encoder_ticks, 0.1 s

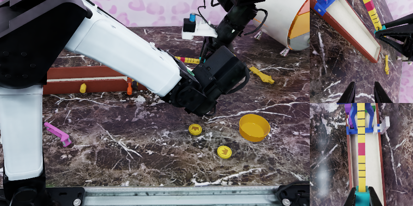R joints 18 120 95 -55 -28 -65, 392 -87 84, 0 48 -87, 100 -5 -3, 16. L joints -69 108 62 -2 -41 -98, 265 -77 96, 79 -24 -56, 35 -58 74, 28. Camera -219 45 540, 70 1 -72, 0 -100 -2
2258,3414,3131,1428,1734,1306,16,1258,3272,2759,2030,1583,933,28

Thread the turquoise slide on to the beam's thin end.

2255,3396,3123,1440,1717,1299,9,1258,3272,2759,2030,1583,933,28
